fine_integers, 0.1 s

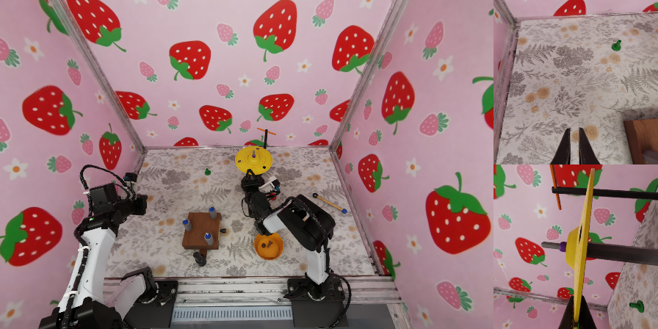R 409 -71 201, 99 11 11, 12 -4 -99, 5. L 288 346 205, 74 -7 -66, -9 -100 0, 9. Camera -126 -56 898, 64 0 -77, -1 -100 -1
40949,-7090,20070,-12059,10241,-12168,549,28799,34615,20512,28274,-1286,12700,915

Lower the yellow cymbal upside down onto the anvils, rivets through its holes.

40949,-7090,20071,-12058,10240,-12168,220,28789,34609,20496,28278,-1271,12703,912
